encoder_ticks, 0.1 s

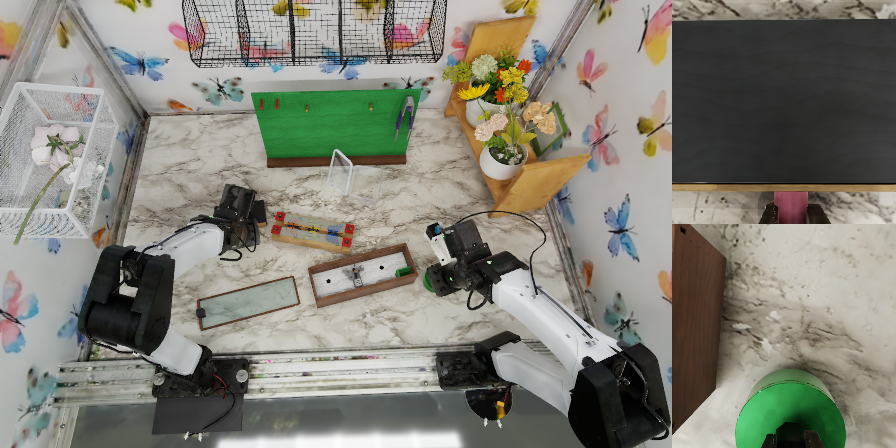R joints 17 62 31 -40 0 0, 205 -229 47, 31 11 -94, 34 -94 0, 16. L joints -17 95 46 -19 -10 -23, 336 243 19, 42 7 -90, 15 -99 -1, 15. Camera -91 16 901, 45 -1 -89, -3 -100 0
2242,2753,2404,1598,2053,2051,16,1860,3126,2572,1837,1934,1789,15

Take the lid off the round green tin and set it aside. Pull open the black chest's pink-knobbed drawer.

2236,2724,2480,1498,2053,2049,8,1834,3067,2515,1823,1930,1765,10
